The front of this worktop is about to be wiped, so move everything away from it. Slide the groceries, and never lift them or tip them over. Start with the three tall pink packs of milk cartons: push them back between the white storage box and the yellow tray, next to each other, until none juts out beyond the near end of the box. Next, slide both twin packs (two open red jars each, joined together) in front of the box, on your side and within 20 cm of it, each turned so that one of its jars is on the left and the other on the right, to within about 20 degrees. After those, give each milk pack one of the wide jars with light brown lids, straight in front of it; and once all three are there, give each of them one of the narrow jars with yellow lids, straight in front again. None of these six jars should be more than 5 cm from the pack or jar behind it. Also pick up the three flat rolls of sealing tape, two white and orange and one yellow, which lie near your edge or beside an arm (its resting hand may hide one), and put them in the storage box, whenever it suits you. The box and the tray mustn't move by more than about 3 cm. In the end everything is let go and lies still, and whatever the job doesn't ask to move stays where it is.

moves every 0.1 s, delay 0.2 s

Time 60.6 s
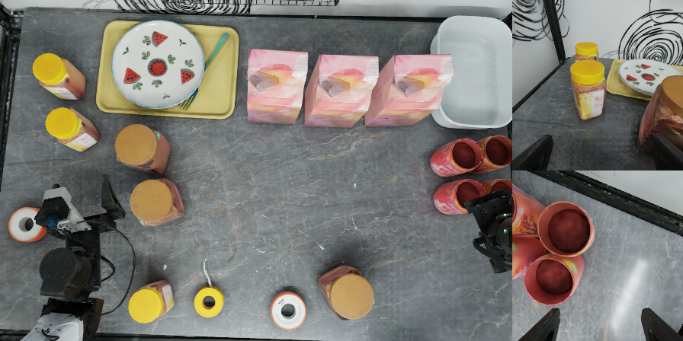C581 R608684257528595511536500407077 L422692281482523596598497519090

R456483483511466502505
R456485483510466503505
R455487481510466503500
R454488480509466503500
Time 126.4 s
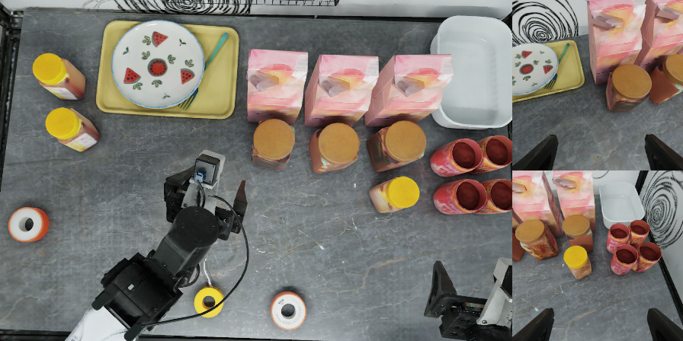C581 R584658243510562578599500487089 L488671281527560576595496470081

L459514503496486503500
L460513503496486503500
L458514503496486502500
L450515505496483502500
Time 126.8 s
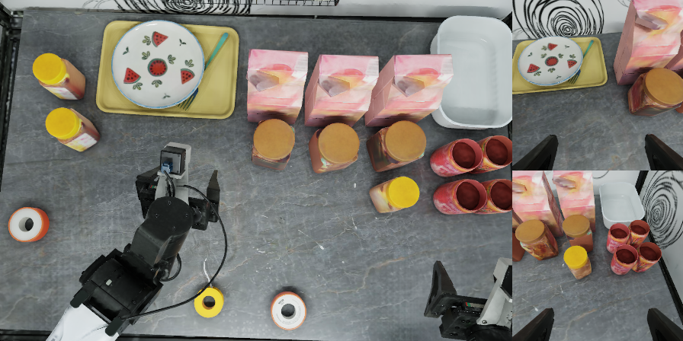C581 R584658243510562578599500487089 L476672284516561578598495483081

L459514502496486502500
L461514502496486503500
L459515502496485502500
L450516504495483502500
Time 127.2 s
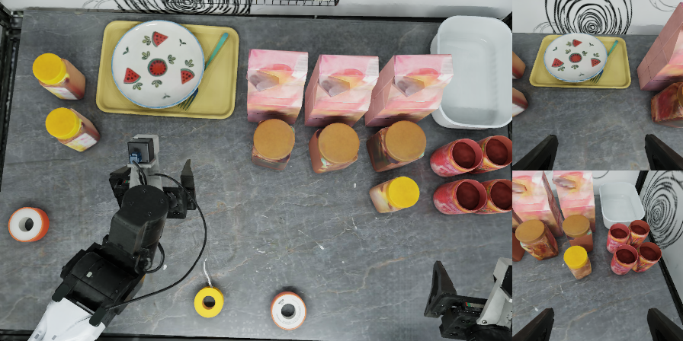C581 R584658243510562578599500487089 L465673287506562578600495497081

L459516502495486502500
L461517501495486503500
L461518502495485503500
L454520504494482503500
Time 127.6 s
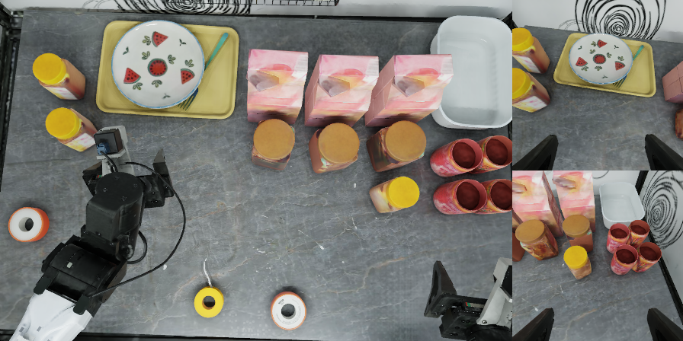C581 R584658243510562578599500487089 L452673290495563577599495511081

L448523506494480503500
L450523507493480502500
L456519507495481502500
L470513505496486502500
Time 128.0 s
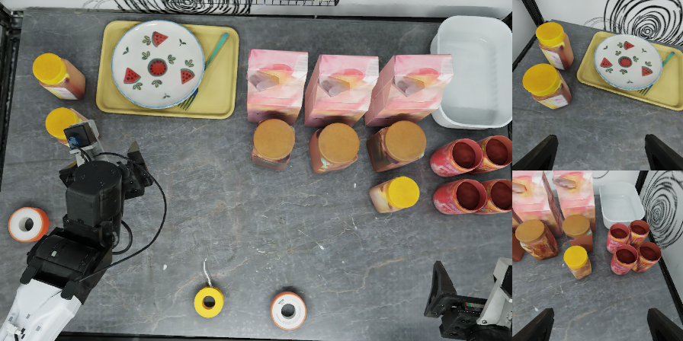C581 R584658243510562578599500487089 L439677293482565574596497527081

L475512504497488502500
L477512503496488502500
L475513504496487502500
L477514503496488502500
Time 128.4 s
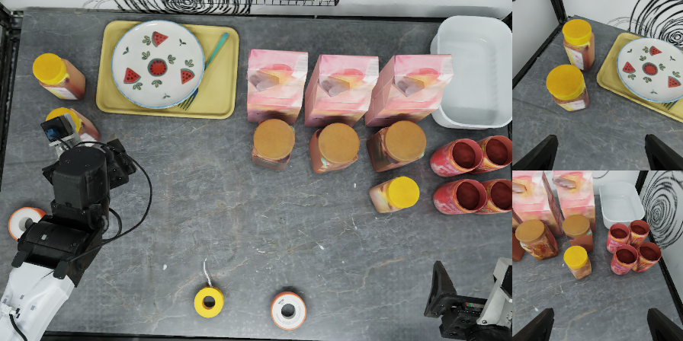C581 R584658243510562578599500487089 L431679295472566570592497539081

L480514501496489501500
L482513500496490501500
L486511499496492502500
L487511499496492502500
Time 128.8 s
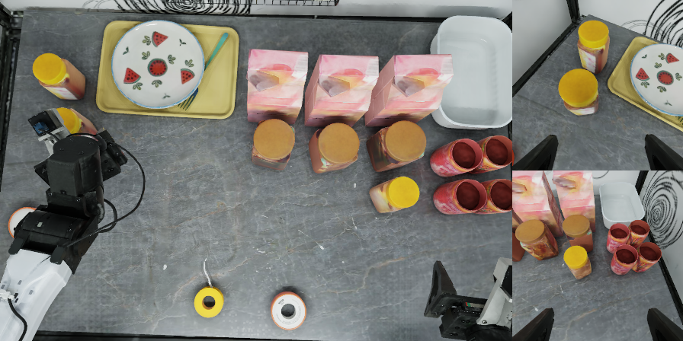C581 R584658243510562578599500487089 L426680297466567567588498547081

L487513499496491502500
L486514500495490502500
L486515499495490502500
L488513497496492502500
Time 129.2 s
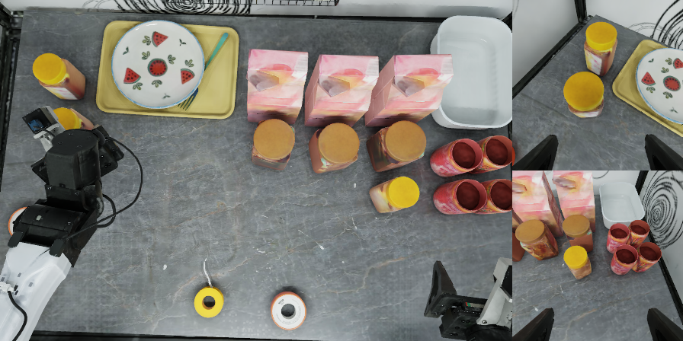C581 R584658243510562578599500487089 L424681299463567564585497552081

L490511496496494502500
L492510495496495502500
L492510496496496502500
L493510496496497502500
